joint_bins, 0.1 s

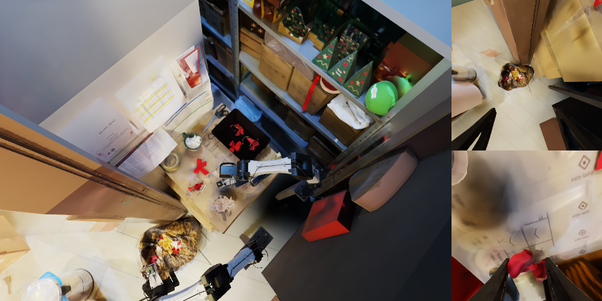R joints 42 117 89 -57 2 -27, 303 36 47, 8 2 -100, 93 -36 7, 54. L joints 68 129 119 -81 30 91, 238 600 120, 46 -20 -87, -39 -92 1, 95. Camera 189 235 1351, 19 -20 -96, -72 -69 0

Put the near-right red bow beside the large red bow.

128 128 129 126 128 128 151 128 128 128 128 128 128 255
